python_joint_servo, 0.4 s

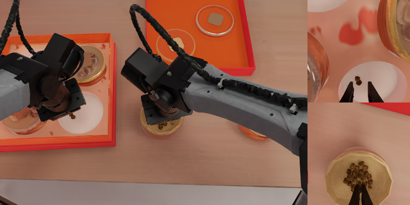R joints 51 108 79 -53 6 37, 253 -23 65, 18 5 -98, 24 -97 -1, 6. L joints -24 87 55 -50 -7 -49, 266 209 64, 19 4 -98, 42 -91 4, 24. Camera -4 0 725, 39 0 -92, 0 -100 0
right.servo_j([0.895, 1.877, 1.382, -0.917, 0.109, 0.643])
right.gripper.move(0.006)
left.servo_j([-0.425, 1.516, 0.968, -0.868, -0.115, -0.857])
left.gripper.move(0.024)

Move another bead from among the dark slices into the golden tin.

right.servo_j([0.897, 1.883, 1.370, -0.911, 0.119, 0.643])
right.gripper.move(0.000)
left.servo_j([-0.420, 1.502, 0.960, -0.863, -0.108, -0.853])
left.gripper.move(0.025)
